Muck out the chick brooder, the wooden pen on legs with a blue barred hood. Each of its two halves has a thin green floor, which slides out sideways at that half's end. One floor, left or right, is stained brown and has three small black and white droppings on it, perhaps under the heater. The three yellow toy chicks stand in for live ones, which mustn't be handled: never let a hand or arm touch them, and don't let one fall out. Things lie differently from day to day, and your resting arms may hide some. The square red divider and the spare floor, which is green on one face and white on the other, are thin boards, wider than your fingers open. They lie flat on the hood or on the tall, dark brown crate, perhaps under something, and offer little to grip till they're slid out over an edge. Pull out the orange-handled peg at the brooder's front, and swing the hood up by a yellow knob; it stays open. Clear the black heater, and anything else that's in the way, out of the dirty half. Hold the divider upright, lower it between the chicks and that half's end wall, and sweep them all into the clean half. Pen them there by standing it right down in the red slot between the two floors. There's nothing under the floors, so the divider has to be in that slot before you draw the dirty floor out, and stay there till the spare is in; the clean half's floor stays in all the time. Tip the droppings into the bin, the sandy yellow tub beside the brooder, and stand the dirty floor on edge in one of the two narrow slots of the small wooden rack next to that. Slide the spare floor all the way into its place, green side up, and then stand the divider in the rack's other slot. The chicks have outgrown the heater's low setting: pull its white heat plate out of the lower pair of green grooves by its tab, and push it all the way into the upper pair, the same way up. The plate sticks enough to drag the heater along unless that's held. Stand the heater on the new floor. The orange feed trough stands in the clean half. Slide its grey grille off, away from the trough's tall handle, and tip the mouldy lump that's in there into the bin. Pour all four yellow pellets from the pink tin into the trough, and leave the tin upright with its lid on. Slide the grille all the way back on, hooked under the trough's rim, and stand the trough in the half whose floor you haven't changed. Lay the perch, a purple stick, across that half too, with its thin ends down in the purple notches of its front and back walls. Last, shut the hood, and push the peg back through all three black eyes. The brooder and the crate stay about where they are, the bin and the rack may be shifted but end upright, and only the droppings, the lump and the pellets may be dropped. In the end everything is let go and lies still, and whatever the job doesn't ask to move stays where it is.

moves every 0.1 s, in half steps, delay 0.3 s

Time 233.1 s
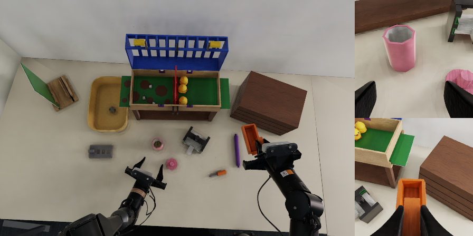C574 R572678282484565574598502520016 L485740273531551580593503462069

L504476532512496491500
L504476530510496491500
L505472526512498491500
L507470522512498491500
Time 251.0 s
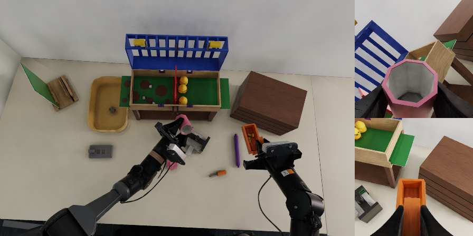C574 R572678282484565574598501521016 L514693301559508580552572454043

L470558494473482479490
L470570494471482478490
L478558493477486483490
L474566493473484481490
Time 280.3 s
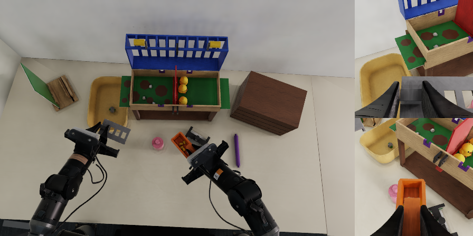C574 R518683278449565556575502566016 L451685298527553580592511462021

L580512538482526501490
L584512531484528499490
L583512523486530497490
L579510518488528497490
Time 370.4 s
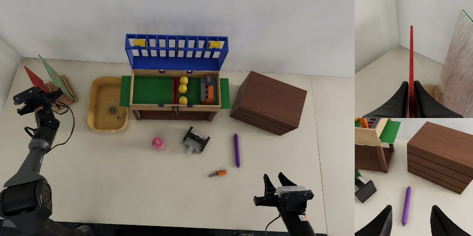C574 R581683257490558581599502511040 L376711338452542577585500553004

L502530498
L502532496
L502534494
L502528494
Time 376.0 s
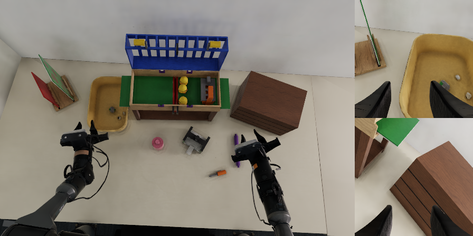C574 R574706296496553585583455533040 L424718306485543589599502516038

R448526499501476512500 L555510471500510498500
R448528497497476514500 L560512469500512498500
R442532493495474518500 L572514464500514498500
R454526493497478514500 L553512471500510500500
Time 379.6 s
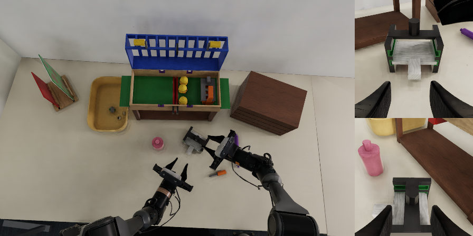C574 R537725291426551544552502585040 L514736272545541579586501450038

L513520511498502498500
L511520511
L507516510
L504512506
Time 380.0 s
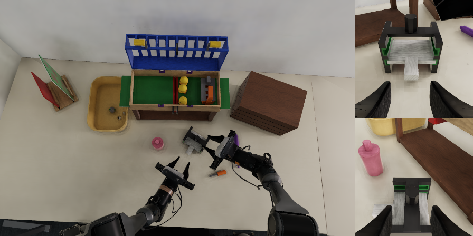C574 R537725291426551544552502585040 L516738274546542578586501449038

L502508504
L502506504
L502506504
L502506504
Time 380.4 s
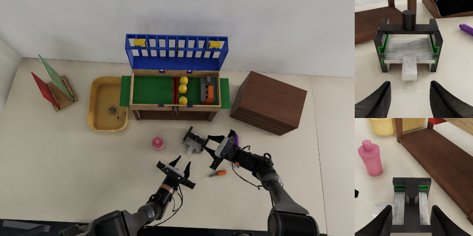C574 R537725291426551544552502585040 L517740275547542578585500448038

L500504504
hold
hold
hold
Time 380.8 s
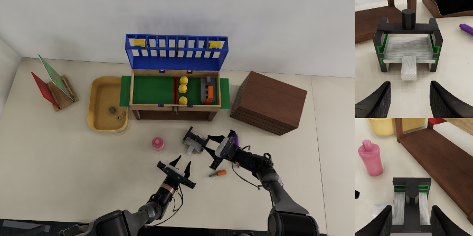C574 R537725291426551544552502585040 L517740275547542578585500448038

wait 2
R487510511500498498500
R473518517498496498500
R469522522
R481520521
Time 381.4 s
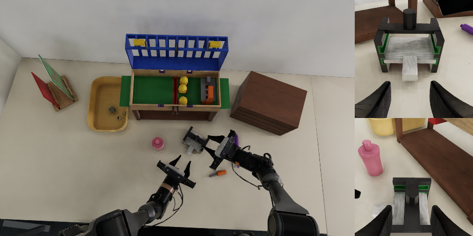C574 R537725291426551544552502585040 L517740275547542578586500448038

R487518521
R491516521
R491514519
R493512516
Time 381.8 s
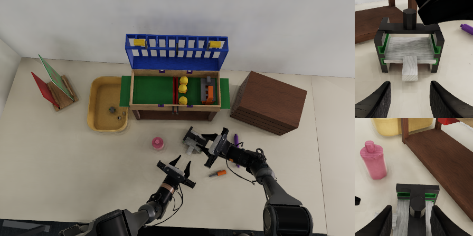C574 R531728293424551540548504587040 L517740275547542578586500448038

R493512514
R495512514
R495514516
R499510514
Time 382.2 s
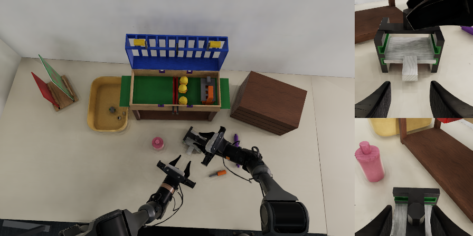C574 R529730295424551540549504587040 L517740275547542578586500448038

R503508510
R506504508
R506504508
R506504508
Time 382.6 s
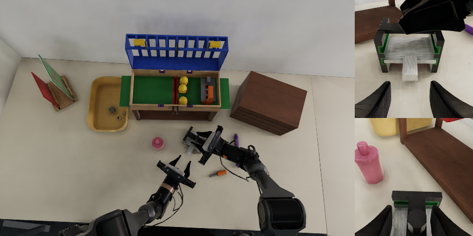C574 R527731296424551540549504587040 L517740275547542578586500448038

R506504508
R506504506
R504502504
hold
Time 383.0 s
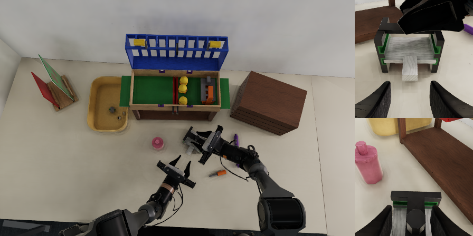C574 R527731296424551541549504587040 L517740275547542578586500448038

hold
hold
R500500500500498500460 L511506517
R500500500500498500460 L518510533498500502500
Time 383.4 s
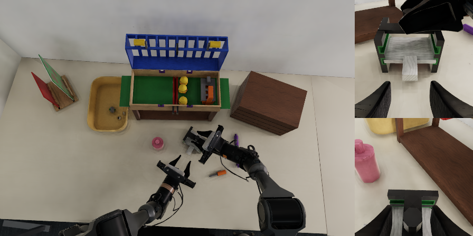C574 R528732297425552542550503586040 L517740275547542578586500448038

R500500500500500500475 L522512539
R500500498500500500483 L518512531
R500500498500498500483 L515512523
R500500498500498500483 L513512519
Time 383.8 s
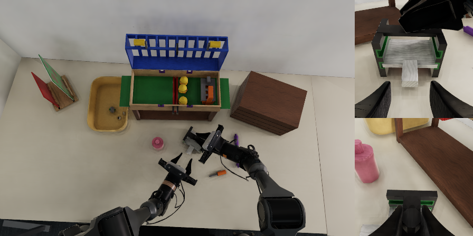C574 R528731297425552542550503586018 L519741279547542578586499449038

L511512517
L509510516
L509508514
L509508512
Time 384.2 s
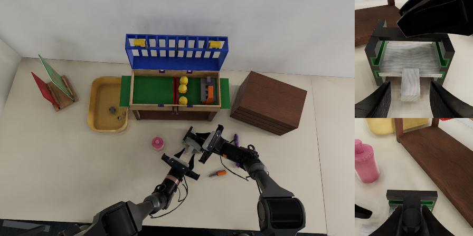C574 R528731297425552542550503587018 L522743283547543577586499449038

L509508512
L506506508
L504504504
hold
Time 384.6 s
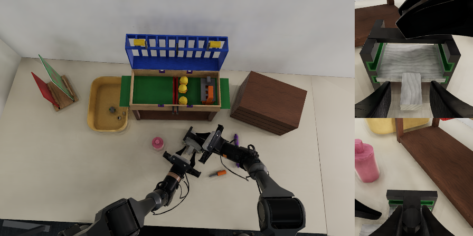C574 R528731297425552541550502587018 L523744285547543577586499449038

hold
hold
L500502500500502502461
L500502500500502502461
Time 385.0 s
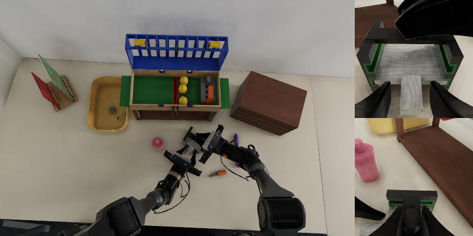C574 R528731297425552541550502587018 L524745286547543577586499449038

L500500500500502500476
L500500500500500500481
L500500500500500500481
L500500498500500500481
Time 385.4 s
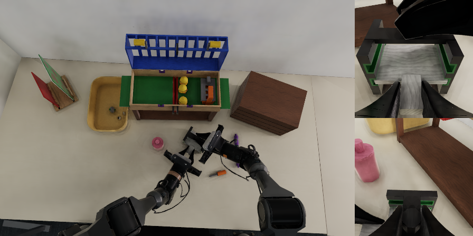C574 R528731297425552541550502587018 L524745286547543577586499448020

L489502481
L478502465
L469502452
L465502444
L474502457
L476502459
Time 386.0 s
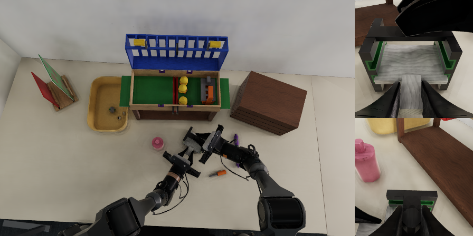C574 R527731297425552541549503587018 L522745284547543577585500448019

L478502461
L476502461
L482502471
L485500475
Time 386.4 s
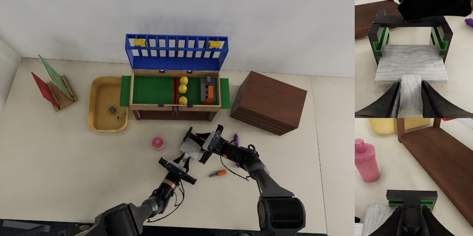C574 R527731297425552541549502587018 L518745278547543577585501447020

L485500477
L485500475
L485502477
L483500479
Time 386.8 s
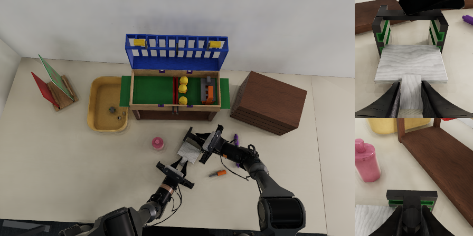C574 R527731297425552541549502587018 L516745274547542577585501447020

L483498481
L485492487
L490488495500496496490
L492486498502496496490
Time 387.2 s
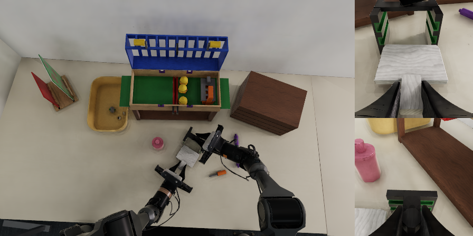C574 R527731297425552541549502587018 L515746271548544576584502446020

L494488500502496496490
L492490500
L492490500
L494492500
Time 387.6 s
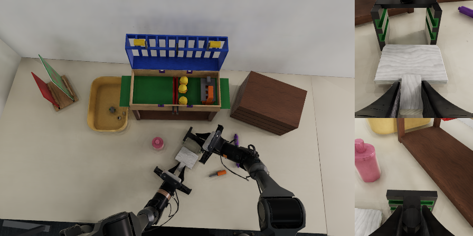C574 R527731297425552541549502587018 L514746269548545576584501446020

L498492500
L500496500
hold
hold
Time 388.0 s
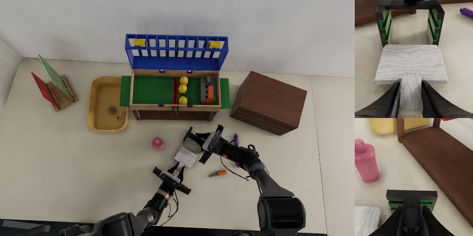C574 R527731297425552541549503587018 L513746269547544577585501447020

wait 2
L502488504
L504478508502498498490
L507470510
L509472512502498498490
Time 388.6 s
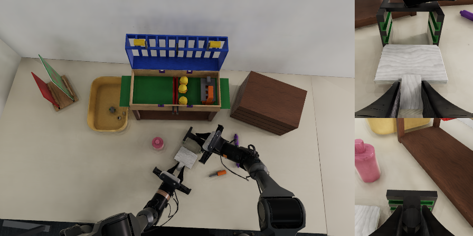C574 R527731297425552541549503587018 L513745269547543577585500448020

L509480510
L508490508
L506498506
L506500504
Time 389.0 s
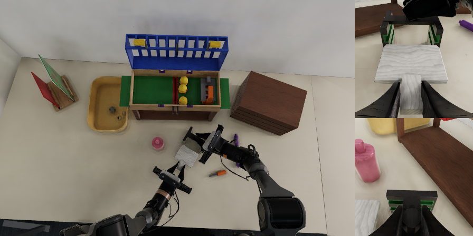C574 R527731297425552541549503587018 L514740270547541578586499449020

L506500504
L506500504
L504500504
hold
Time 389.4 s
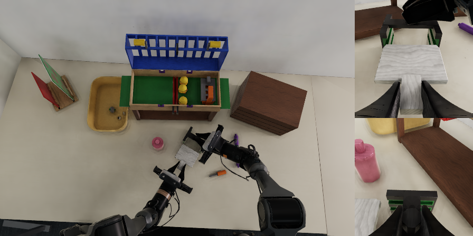C574 R527731297425552541549503587018 L514740270547541578586499449020

hold
hold
hold
hold
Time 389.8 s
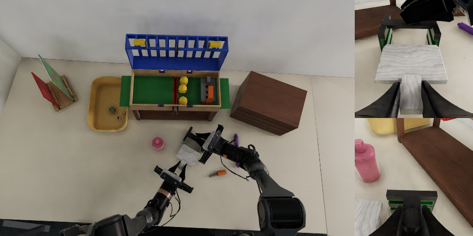C574 R527731297425552541549503587018 L515740271547541578586499449020

L502500506
L503500510
L502500508
L502502504
L504502502
L504502502
L504504504
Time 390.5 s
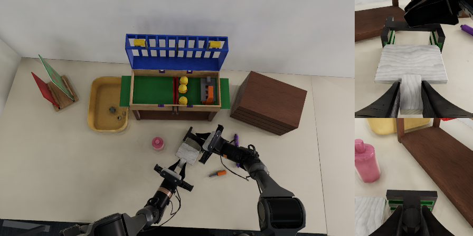C574 R527731297425552541549503587018 L515739272546541579587498450020

L506504504
L506504502
L506506502
L508504506
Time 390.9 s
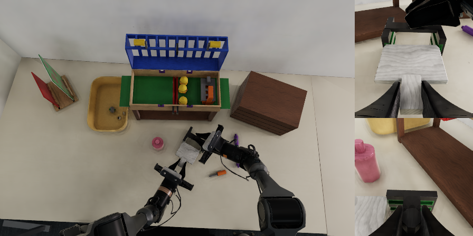C574 R528731297425552541549503587018 L515739273546541579587498450020

L508504508
L509504510
L511502511
R498500496 L509502510
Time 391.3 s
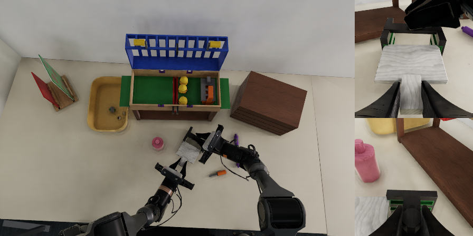C574 R528731297425552541549502587018 L515739274546541579587498450020

R498500494 L506502508
R496500494 L504504506
R496500494 L504502504
R496500494 L502502502
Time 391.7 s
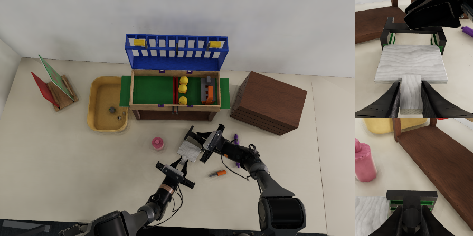C574 R529731298426552542551502586018 L516739275546542578586498450020

R496500494
R498500496
R498500496
R498500496
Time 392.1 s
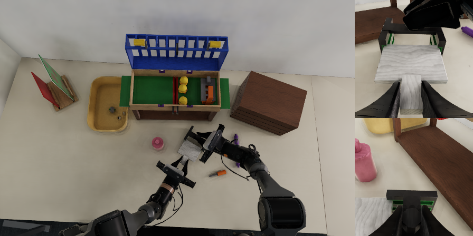C574 R528731298426552542551502586018 L517739275547542578586498449020

hold
hold
hold
hold
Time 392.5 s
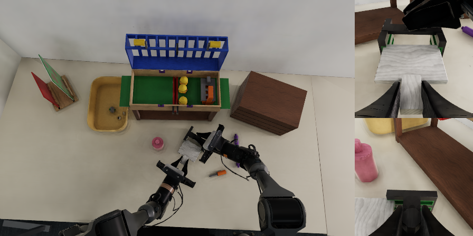C574 R528731298425552542550502587018 L517740276547541578586499449020

L509500514
L517500527
L524498537
L524498541
L524498539
L522498535
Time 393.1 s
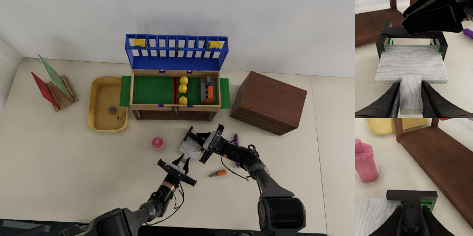C574 R528731297425552542550502587018 L518740278547541578586499449020

L518498529500502500490
L513500517
L509500516
L509498518
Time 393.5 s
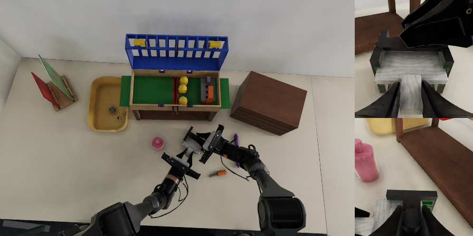C574 R528731297425552542550502587018 L522740284547541578586499449020

L511498519
L511498519
L511498519
L509498518
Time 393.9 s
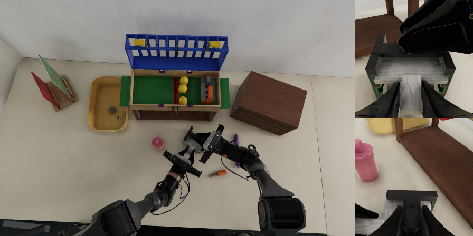C574 R528731297425552542550502587018 L524740286547540578586500448020

L507498516
R494500498 L503498514
R492500496 L501498512
R492500496 L501500512
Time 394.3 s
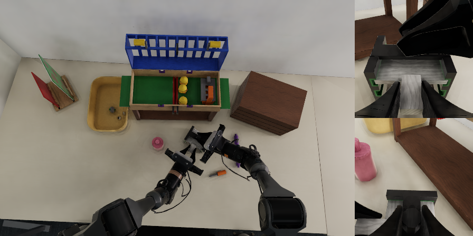C574 R529731298426552543551502586018 L525740287548541578585499448020

R494500496 L501500512
R494500496 L501500510
R492500494 L501500510
R494500496 L501500510
R494500496 L501500510
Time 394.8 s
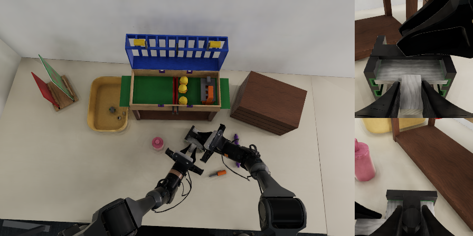C574 R529731298426552543551502586018 L525740288548541578585499448020

R494500496 L501500510
R494500496 L501498510
R494500496 L501500510
R494500496 L501500510
R494500496 L501500510
R494500496 L501500510
R494500496 L496500502
R494500496 L492500494
R494500496 L492500494500498500518
R494500496 L494500496500498500518
L496500496500498500515
L492500500
L492500500
L492500502
L492500502
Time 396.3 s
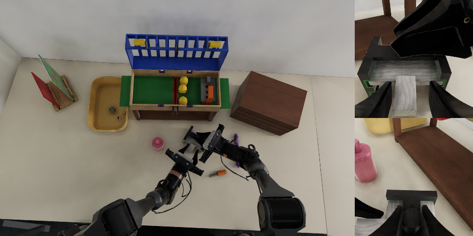C574 R528731298426552542551502586018 L525740287548541578585500447037

L483498485
L477498473
R504500502 L478498465
R510502507 L488498471
R515502511502506498490 L496496470
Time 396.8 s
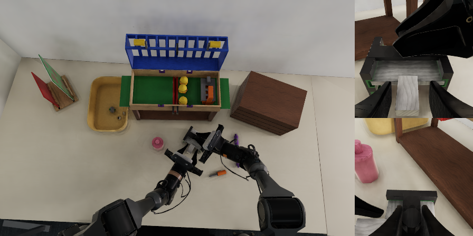C574 R527731297425551541549503587018 L523739287547540578586500448037

R513502511502506498490 L498496470
R511502509502506498490 L496496470
R511502509502506498490 L496496470
R510502507 L496496472
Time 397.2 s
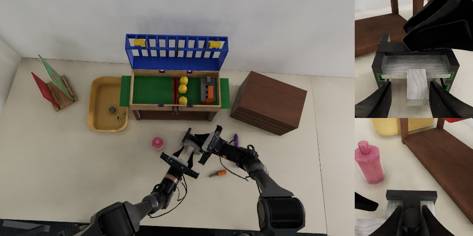C574 R526731296423551539548504588018 L520739284546540579586501450037

R508502508 L496498472
R508502506 L498498472
R508502506 L501498478
R506502504 L503498484
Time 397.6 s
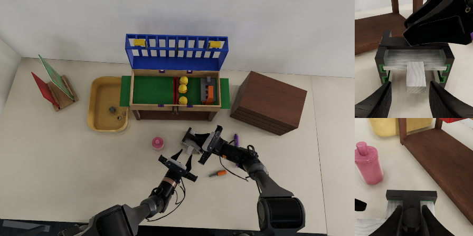C574 R526731296424550541549504587018 L518739281546540579586501450037

R506502504 L505498488
R504500502 L505500488
L505500488
L505500488
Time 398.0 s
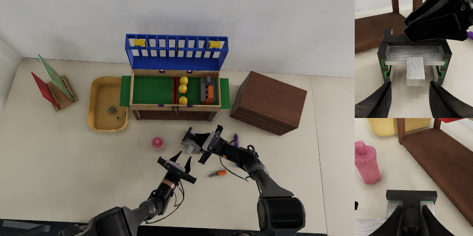C574 R527731297424551541549503587018 L518738279546540579586501450037

L505500490
L504500492
L502500496
hold
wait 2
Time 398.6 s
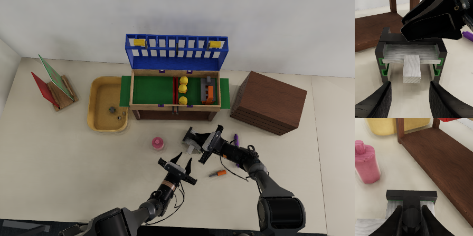C574 R527731297425551542550502587018 L518738278547540579586500449037

R500482500 L472480508497494486500
R500466500 L445460515494488470500
R498450498 L427442522494484458500
R490434499 L422432530496482454500
R482428497514502499490 L427432528498484456500
R480426497526508495490 L431436526498484458500
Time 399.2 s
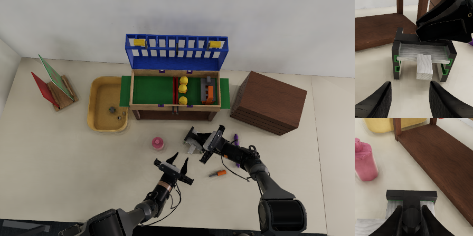C574 R529731297427554542552503586018 L513735278547538580588491453037

R480440497526508495490 L449452519498488468500
R474440493530510492490 L445450519498488466500
R471432492533512488490 L435444522498486462500
R471414490537516482490 L425436524498484456500
